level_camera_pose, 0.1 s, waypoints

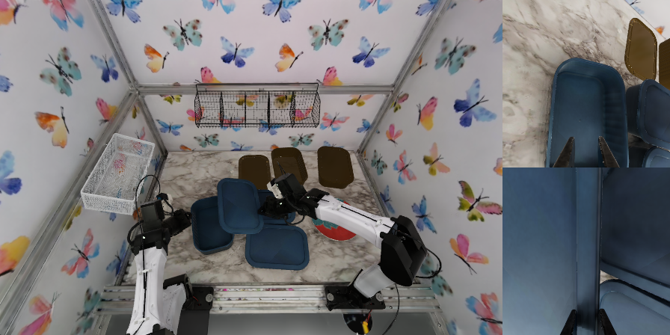R 41 742 389, -66 73 17, 75 65 10, 19. L -243 735 368, 21 70 68, 83 -50 25, 20. Camera 906, 0 77 64, 100 0 0
R510686347434573517575565510019 L439684342521570568583450525020

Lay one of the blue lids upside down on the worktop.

R510677348418554520556582512000 L448682348539556573570430516020
